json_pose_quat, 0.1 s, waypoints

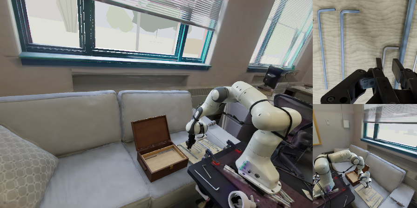R 509 -124 43, -9 4 -100, -7 100 5, 20. Camera -196 864 991, 73 -53 -43, -52 -84 16
{"arm": {"position": [0.509, -0.124, 0.043], "rotation": [0.044, 0.037, -0.998, -0.023], "gripper": 0.020}}

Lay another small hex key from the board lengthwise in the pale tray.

{"arm": {"position": [0.507, -0.125, 0.033], "rotation": [0.044, 0.048, -0.998, -0.016], "gripper": 0.019}}
